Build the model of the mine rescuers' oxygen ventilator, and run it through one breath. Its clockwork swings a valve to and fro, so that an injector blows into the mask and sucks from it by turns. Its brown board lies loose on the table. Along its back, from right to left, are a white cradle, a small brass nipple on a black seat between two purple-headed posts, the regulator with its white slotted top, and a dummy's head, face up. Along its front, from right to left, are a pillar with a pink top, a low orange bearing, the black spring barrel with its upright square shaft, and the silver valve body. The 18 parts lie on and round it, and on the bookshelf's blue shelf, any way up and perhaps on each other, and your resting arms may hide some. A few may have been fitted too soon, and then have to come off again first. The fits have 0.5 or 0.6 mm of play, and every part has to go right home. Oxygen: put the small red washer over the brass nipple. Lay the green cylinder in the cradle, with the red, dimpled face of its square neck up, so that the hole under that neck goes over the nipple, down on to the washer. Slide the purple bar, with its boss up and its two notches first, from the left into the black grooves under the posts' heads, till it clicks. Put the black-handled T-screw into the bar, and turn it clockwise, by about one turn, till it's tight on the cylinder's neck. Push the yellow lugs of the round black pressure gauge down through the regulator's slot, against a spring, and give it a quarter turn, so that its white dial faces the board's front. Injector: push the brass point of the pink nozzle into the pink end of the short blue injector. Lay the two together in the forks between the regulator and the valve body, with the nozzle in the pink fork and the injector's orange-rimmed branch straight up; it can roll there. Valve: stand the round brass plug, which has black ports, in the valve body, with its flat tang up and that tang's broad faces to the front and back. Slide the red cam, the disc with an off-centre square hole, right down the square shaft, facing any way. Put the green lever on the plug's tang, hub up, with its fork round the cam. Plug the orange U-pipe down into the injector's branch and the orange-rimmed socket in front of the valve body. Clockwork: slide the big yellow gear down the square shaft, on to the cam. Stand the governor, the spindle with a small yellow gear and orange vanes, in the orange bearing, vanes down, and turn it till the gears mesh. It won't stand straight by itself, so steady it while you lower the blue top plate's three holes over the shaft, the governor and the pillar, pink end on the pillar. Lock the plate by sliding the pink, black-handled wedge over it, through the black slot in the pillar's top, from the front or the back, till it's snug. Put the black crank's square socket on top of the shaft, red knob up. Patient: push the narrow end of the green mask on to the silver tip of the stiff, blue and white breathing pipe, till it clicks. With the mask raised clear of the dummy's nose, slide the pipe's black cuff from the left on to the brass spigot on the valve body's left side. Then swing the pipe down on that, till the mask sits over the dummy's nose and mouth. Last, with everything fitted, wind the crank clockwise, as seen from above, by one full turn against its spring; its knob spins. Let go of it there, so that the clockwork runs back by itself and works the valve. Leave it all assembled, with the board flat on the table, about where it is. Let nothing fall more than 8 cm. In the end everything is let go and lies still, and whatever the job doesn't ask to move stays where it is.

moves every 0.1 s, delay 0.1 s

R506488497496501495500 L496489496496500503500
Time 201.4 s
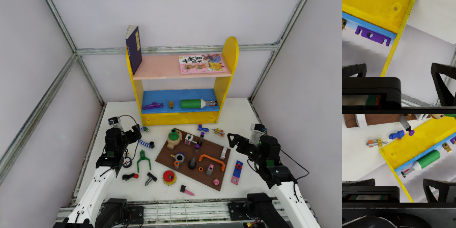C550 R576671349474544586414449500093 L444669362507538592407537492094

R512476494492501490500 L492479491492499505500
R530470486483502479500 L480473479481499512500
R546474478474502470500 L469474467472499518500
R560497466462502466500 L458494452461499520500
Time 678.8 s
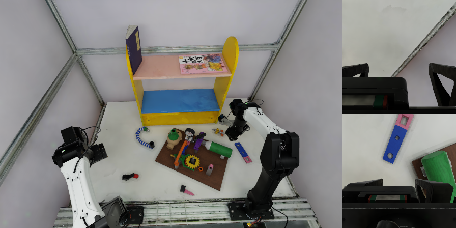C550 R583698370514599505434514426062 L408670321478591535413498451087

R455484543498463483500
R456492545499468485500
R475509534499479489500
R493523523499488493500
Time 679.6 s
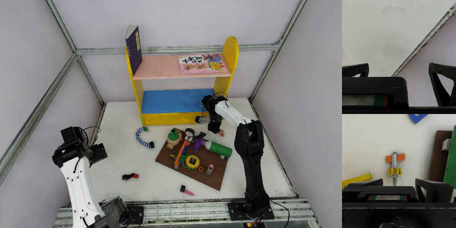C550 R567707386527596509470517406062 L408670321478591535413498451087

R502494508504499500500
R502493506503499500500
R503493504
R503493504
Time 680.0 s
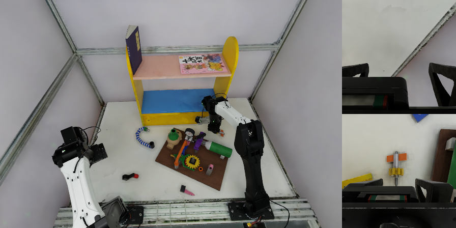C550 R566707387527596510471518406062 L408670321478591535413498451087

R503493504
R503493504
R502493504
R502493503
R502493503
R502493503
R502493503
R502493503
R502494503
R501494503
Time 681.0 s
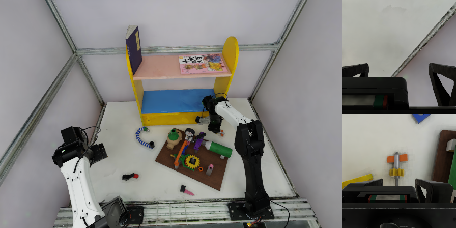C550 R567707387527596510471518406062 L408670321478591535413498451087

R500494502
R499494502
R499494502
R499494502
R499494502
R499494502
R499494502
R499494502
R499495501
R499496501
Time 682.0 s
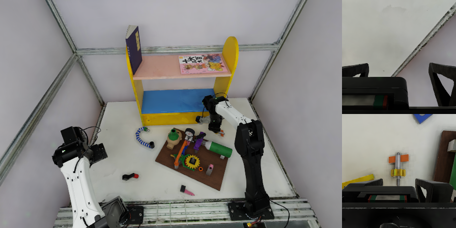C550 R567707388528595511471519406062 L408670321478591535413498451087

R499496500
R500496500
R500499501
R501502501
R502505501
R503508501501501500500
R504510500
R505511500
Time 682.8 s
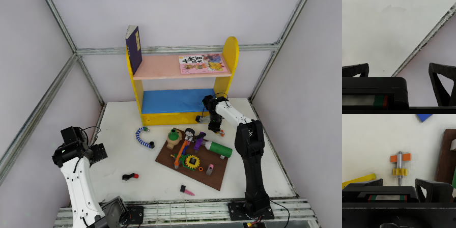C550 R567708389527595512471520407062 L408670321478591535413498451087

R505512500
R505513500
R504512499
R503512499
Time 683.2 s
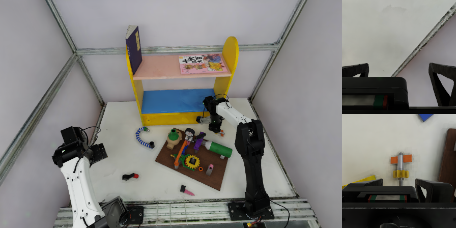C550 R569710390527595513470521407062 L408670321478591535413498451087

R503514498
R504516497
R505517498
R505517498
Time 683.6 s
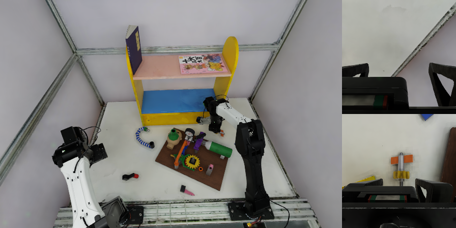C550 R569712390527595514470522407062 L408670321478591535413498451087

R505518499
R504519498
R504518498
R503516497
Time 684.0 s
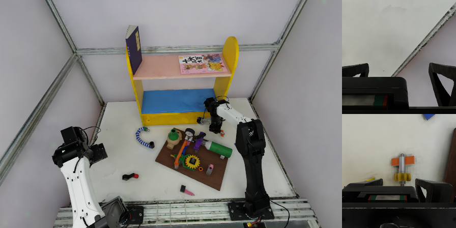C550 R570713391527595515470523407062 L408670321478591535413498451087

R502514496
R502514495
R502514494
R502514494
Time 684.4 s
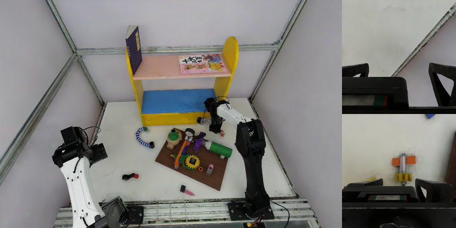C550 R570714391527595515470523407062 L408670321478591535413498451087

R502513494
R502513495
R502513495
R502513495
R502513495
R502513495
R502513495
R502513495
R502513495
R502512495
R502511496
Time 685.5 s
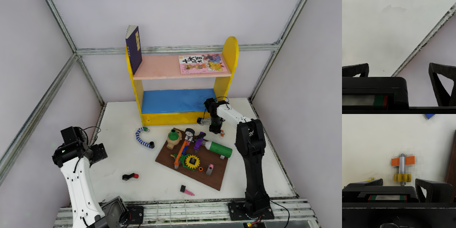C550 R570715390527595514470522407062 L408670321478591535413498451087

R501507497
R501504499
R500503499
R500503499
R500503499
R500503499
R500503499
R500503499
R500502499
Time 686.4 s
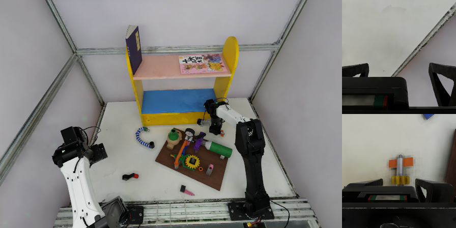C550 R570717390527595513470521407062 L408670321478591535413498451087

hold
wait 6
R501503499
R501506499
R501506499
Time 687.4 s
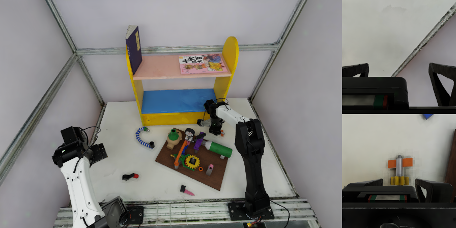C550 R571718389528595511470520407062 L408670321478591535413498451087

R501504501
R500502502502501500461
R500500503502500500461
R500499503502500500479
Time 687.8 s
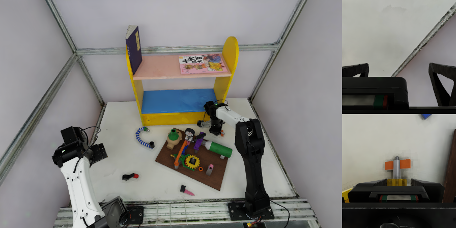C550 R571719389528595512470520407035 L408670321478591535413498451087

R500499502501500501489
R500499502501500501489
R500499502501500501489
R500498502
R500497502
R500497502
R500496502
R500496502
R500495502
R500489502
R500483502
R500470502
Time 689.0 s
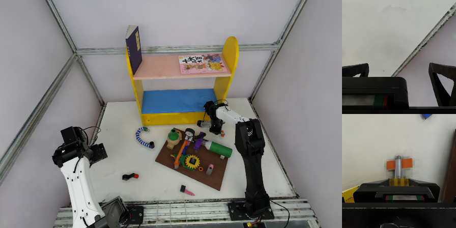C550 R571719389528595511470520407035 L408670321478591535413498451087

R499457502
R498461503
R499472500
R500481497
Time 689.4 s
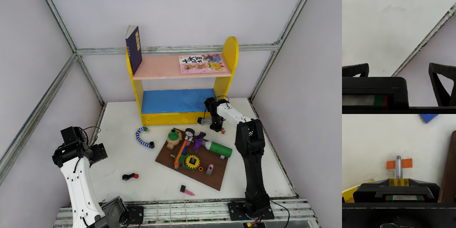C550 R571713390528595511470520407035 L408670321478591535413498451087

R500483498
R499483501
R499483502
R499483503
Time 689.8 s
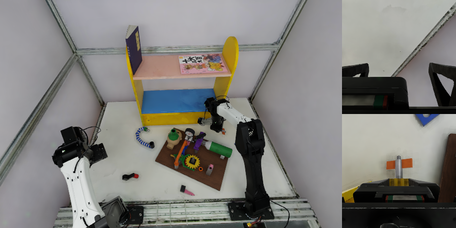C550 R571713389529595510470518406035 L408670321478591535413498451087

R499483503
R499483503
R498483503
R498483503
R498483503
R499483503
R498483503
R498484503503500501490
R498484504503500501490
R498484504503500501490
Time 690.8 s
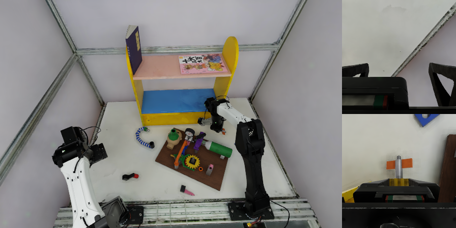C550 R571712389529595509470518406035 L408670321478591535413498451087

R499486503503500501490
R499488502
R499489502
R499489502
R499489502
R499489502
R499489502
R499489502
R498482501503500501490 L506492501500508501460
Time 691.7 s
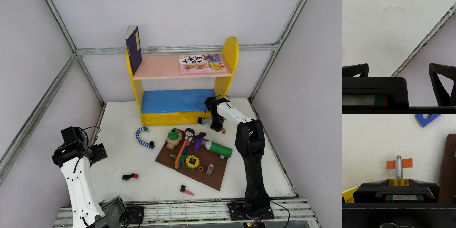C550 R571711389529595510470518406035 L408670321478591535413498451087

R497475500504499502490 L512484502501515501460
R489459491510494507490 L525482504503529503469
R481446481515488512490 L536485505504541503489
R470443470522479517490 L545493505506549505494
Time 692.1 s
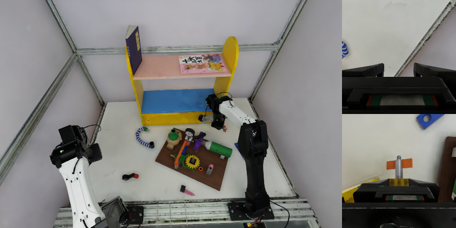C550 R571701386525595517472524407035 L411666322483589542405497468038

R459446470528472521490 L548496505508553506500
R451459472531467522490 L549501506510555507500
R448467478533464522490 L549505507511555508500
R446472481533462520490 L549506510513555509500
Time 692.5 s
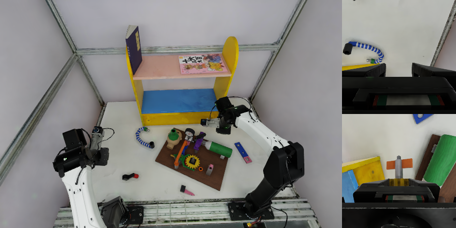C550 R562684369498589545491545411035 L424665323501585553402491516038

R444472482535461518490 L549505511516555509500
R440470478535459516490 L548503511519554509500
R437470473535457515490 L548503511521553509500
R433475466528458512490 L549503510523553509500
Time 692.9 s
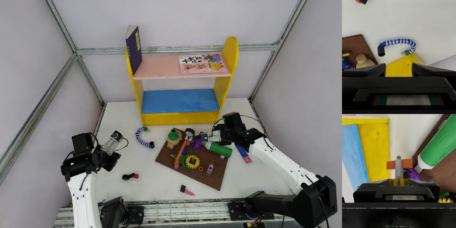C550 R549678357465571561514569428035 L437668326523579557423478560038

R430481459521460509490 L550503510525553508500
R430497456511459502490 L550503509526552507500
R434514454503458495490 L550503509528552506500
R442531458497457489490 L552503508529551505500
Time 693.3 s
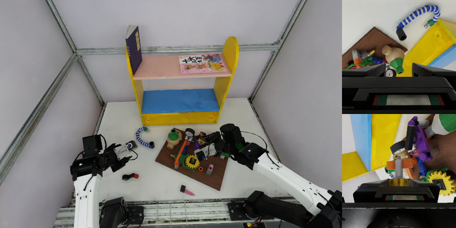C550 R529675342439562550538578449035 L451671328546570555463459583038

R446541460493456484490 L553503507530551503500
R453531463495462488490 L555504507530550501500
R459520464497467493490 L556507507530550499500
R473509474498478498490 L563510507528550497500
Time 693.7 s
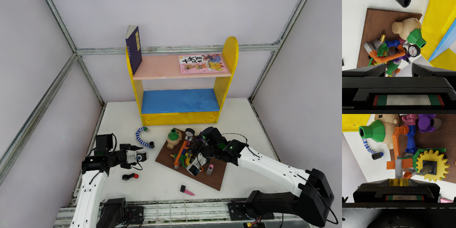C550 R516687330437575520566566464035 L466674331568560543506437578038

R483503487499487500490 L569511506527550495500
R489502495499493501490 L573514505520544494500
R492502498499496502490 L572517505514537493500
R492503498499497502490 L555511503510524494500
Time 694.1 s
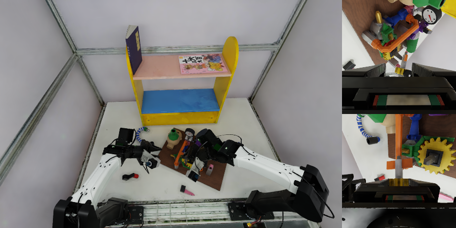C550 R513687327437576515570565471035 L488683333583554514538427557038

R491502498499497502490 L538504505508513494500
R491502498499497502490 L521493505508505494500
R492503499498497502490 L511492503504502495500
R492502499498498502490 L505497500500501497500
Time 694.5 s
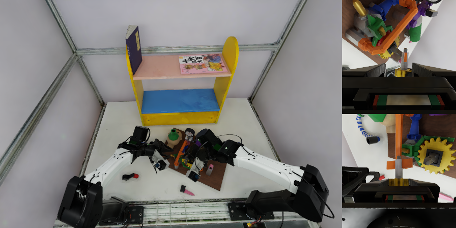C550 R513687327436576515571565471035 L497684335586550510541421546038

R492502499498498502490 L504500496498501498500
R491502499499498502490 L503501495497501498500
R491502499499498502490 L503502495497501499500
R491502499499498502490 L503502494496501499500
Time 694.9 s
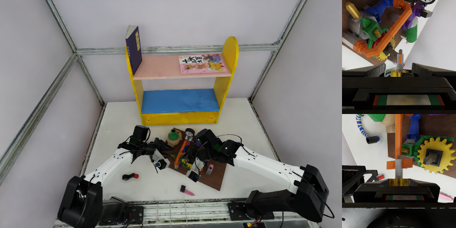C550 R513687327437576514571564471035 L497683336586550511540420545038

R492502500499498502490 L502503494496501499500
R492502500499498502490 L502503494496501499500
R492502500499498502490 L502503494496501499500
R492502500499498502490 L502503494496501499500
R492502500499498502490 L502503494496501499500
R492501500499498502490 L502503494497501499500
R493500501 L502502495497501499500
R494498501 L501501496
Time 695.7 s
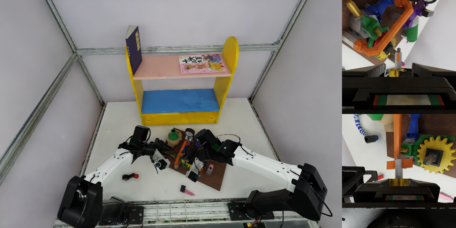C550 R513688326437576512571564470035 L498684335586550510540421547038

R495497501 L501500497
R496497501 L501500498
R496497501 L501500498
R497498501 L501499498
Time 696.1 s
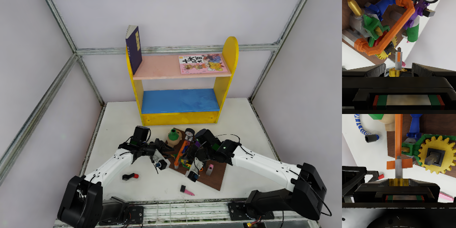C550 R512688327436576512571565471035 L498684335586550510540422547038

R497498501 L501499498
R498499500 L501500498
R498499500 L501500497
R498499500 L501500498
R498499500 L501500498
R498499500 L501500498
R498499500 L501500497
L501500497
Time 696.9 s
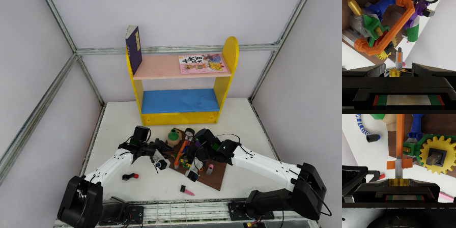C550 R512687327435575512570565471035 L498684335586550510540422548038

L501500498
L501500498
hold
L503501498
L506502499500502499500
L508504499
L509505500501502499500
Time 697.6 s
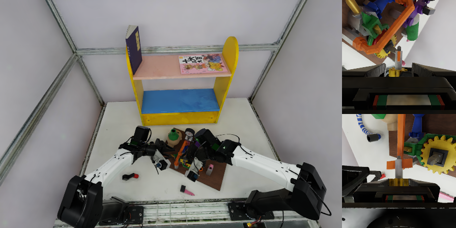C550 R511687327435575512570565471035 L499684334587549508540421547038

L509505501
L508505502
L508504503502500499500
L507505503
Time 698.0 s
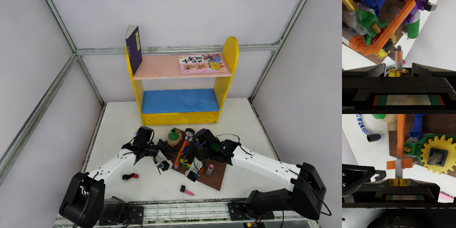C550 R511687327435575512570565471035 L502685334588548507540420546038

L507505504
L507506505
L507506505
L507507505
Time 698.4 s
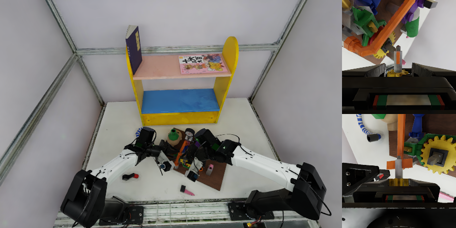C550 R511687327435575512570565471035 L505686334588547506540420545038

L507507506
L505506506
L502505506
L500503505
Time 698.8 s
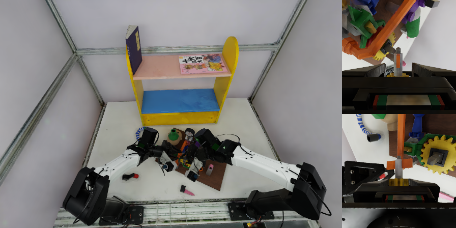C550 R511687327435575512570565471035 L507687334588547506539420545038

L499503504
L499504504
L499504503
L499504503
L499504503
L499504503
L499504503
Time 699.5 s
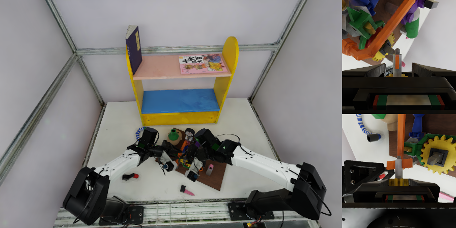C550 R511687327435575512570565471035 L507687334588547507539420545038

L499503503
L499503503
L499503502
L499503502
L499502502
L499502502
L499502502
L499502502
L499502502
L499502502
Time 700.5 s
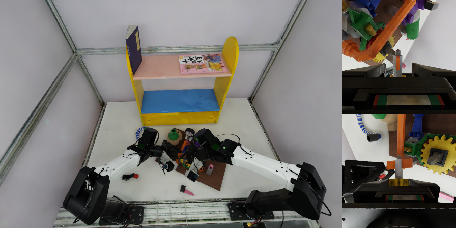C550 R511687327435575512570565471035 L507688335588547508539420545038

L499502502
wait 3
L500501502500500501500
L501502503500499502500
L501501503500499502462
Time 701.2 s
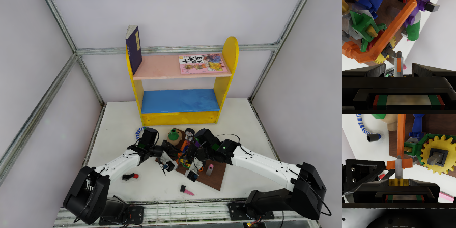C550 R511687327435575512570565471035 L507689335587548508540420545038

L501499503501499501462
L501497502501500500484
L501498501
L501498501
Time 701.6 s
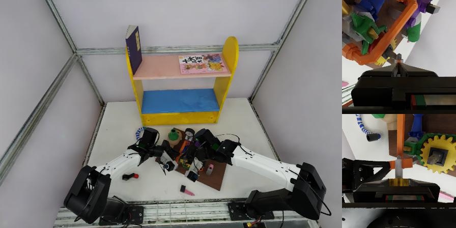C550 R511688326435575512570565471035 L507689335587549509540420545005

L501499501
L501498501
L501498501
L501498501
L501498501
L501498501
L501497501
L501497501
L501498501
L501497501
L501497501
L501497501
L501497501
L501497501
L501497501
L501497501
L501497501
L500498501
L500498500
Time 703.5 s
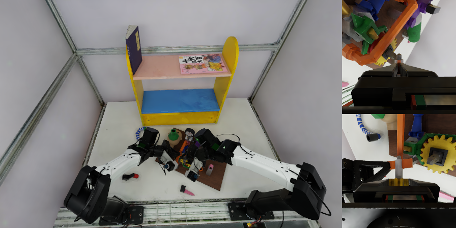C550 R511687327435575512570565471035 L507689336587549509541421545005

L500498500
R500500500500500500514 L500498500
R500500500500500500514 L500498500
R500500500500500500511 L500498500
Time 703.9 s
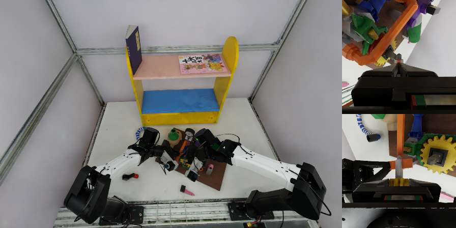C550 R511687327435575513570566472048 L507689336586550509541421546005

L500497500
R501501498 L500497500
R501501498 L500497500
R502501498 L500497500
R502501498 L500497500
R506497497 L500497500
R510493496 L500497500
R519483494 L501497499
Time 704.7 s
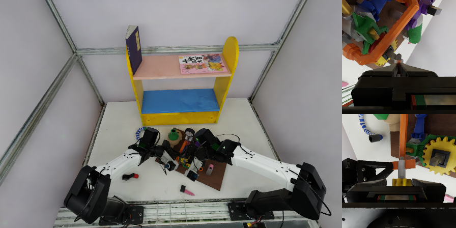C550 R511686327434574513570566473048 L507689336586550509541422547005

R527475492 L501497499
R538475492494506500514 L501498499
R545480490490511501513 L500498499
R559498487480523502507 L501498499
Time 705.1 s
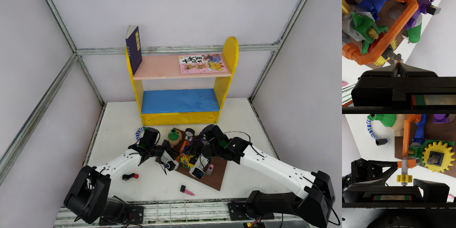C550 R520676328433572519566569471061 L507689336586550509541421546005

R570511486471533503500 L501498499
R574524485465540506500 L501498499
R570530485463543508500 L501498499
R563532484465544512500 L501498499
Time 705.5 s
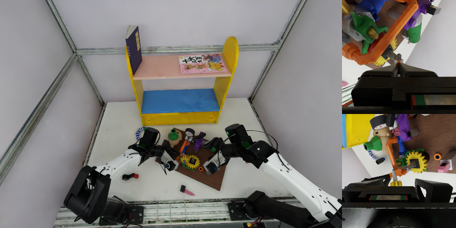C550 R543676330438572532542564436061 L507689336586550509541421546005

R557531485466545514500 L501498499
R553530486469546517500 L500498499
R549528487472546519500
R546530488474546520500
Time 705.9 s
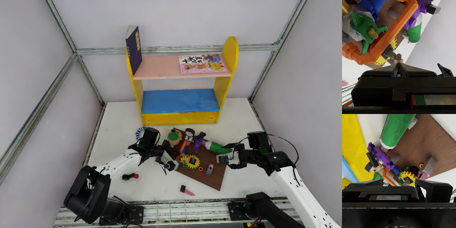C550 R563682331448572546495550414061 L507689335586550509541421546005

R543529489476546522500
R542529491479546524500
R543531493482547525500
R544533496485547526500
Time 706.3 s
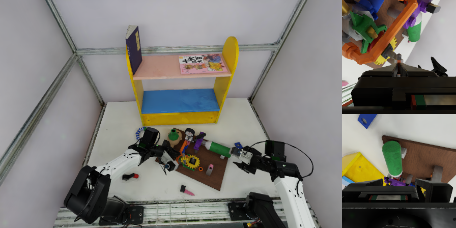C550 R581689331463573558443532424061 L507689335587549508541421545005

R546532500489547526500
R552537508493543525500
R557542514496540523500
R543547524498525517500
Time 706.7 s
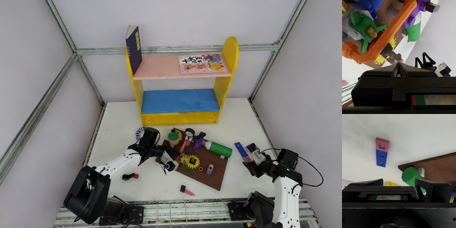C550 R601701332480573565409511461061 L507688335587549508541420545005

R527545533502512510500
R510531533505503504500
R503519529507502502500
R501505519507502500500
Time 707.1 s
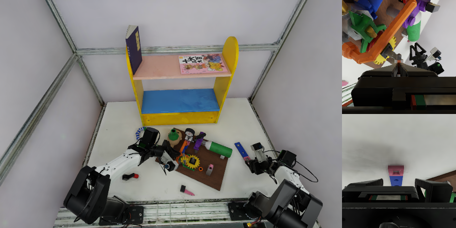C550 R607714340480573565405502469061 L507688335587549508541420545005

R500503508504503501500
R499505500501503503500
R496508495498502504500
R494509493497501504500
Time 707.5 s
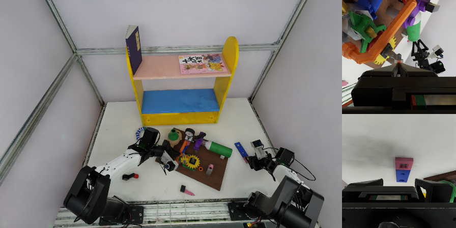C550 R609713344483570570405507470061 L507688335587549508541420545005

R493510492497501505500
R493510492497501505500
R493510492497501505500
R493510492496501505500
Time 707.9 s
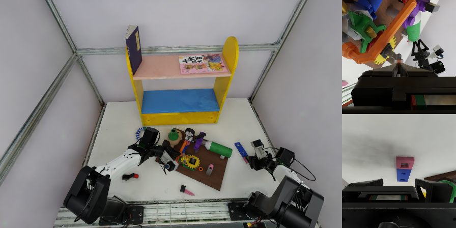C550 R609713345483569570405507470061 L507688335587549508541420545005

R493510492496501505500
R494509493497501504500
R494508493497501504500
R494508493497500504500
